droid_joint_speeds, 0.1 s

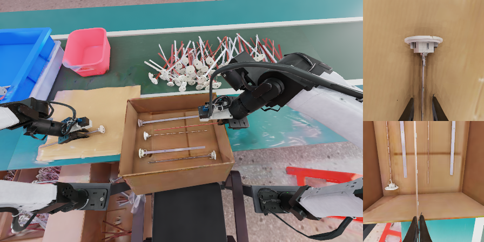R joints 40 106 99 -75 -12 -56, 264 -132 185, -3 27 -96, 99 12 0, 2. L joints 26 101 54 -48 22 99, 264 459 22, 9 -36 -93, -95 -30 2, 22. Camera 96 1 613, 37 1 -93, 1 -100 -1

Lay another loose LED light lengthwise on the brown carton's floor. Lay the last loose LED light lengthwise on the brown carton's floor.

[0.37, 0.30, 0.25, 0.07, 0.12, 0.31, 1.00, 0.00, 0.01, 0.00, 0.01, 0.01, 0.00, 1.00]
